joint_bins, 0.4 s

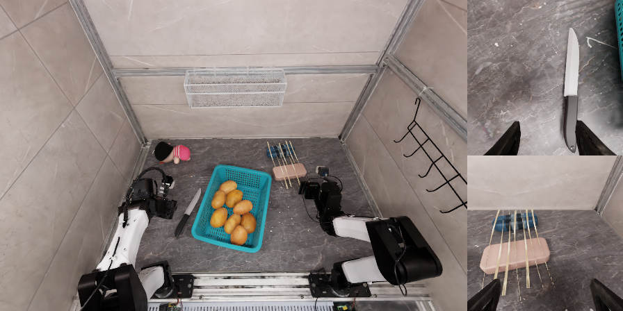R joints 9 81 18 46 13 3, 374 -282 128, 95 -7 -30, -6 -100 3, 92. L joints 12 63 39 -38 12 25, 264 321 114, 49 -12 -86, -28 -96 -2, 54. Camera -133 54 883, 65 1 -76, 0 -100 -1

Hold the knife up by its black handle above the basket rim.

128 128 128 128 128 128 255 122 118 115 127 126 126 148
